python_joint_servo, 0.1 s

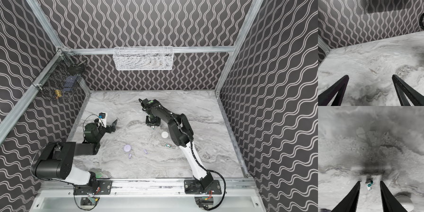R joints 37 138 118 -68 1 39, 383 -27 15, 3 1 -100, -4 -100 -1, 42. L joints -1 87 19 53 12 7, 386 268 106, 94 -20 -28, -23 -97 -8, 90. Camera -107 -75 875, 62 1 -79, 0 -100 -1
right.servo_j([0.653, 2.401, 2.054, -1.186, 0.012, 0.673])
right.gripper.move(0.042)
left.servo_j([-0.024, 1.527, 0.334, 0.921, 0.205, 0.127])
left.gripper.move(0.090)

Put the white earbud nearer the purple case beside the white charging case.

right.servo_j([0.654, 2.400, 2.033, -1.165, 0.011, 0.674])
right.gripper.move(0.017)
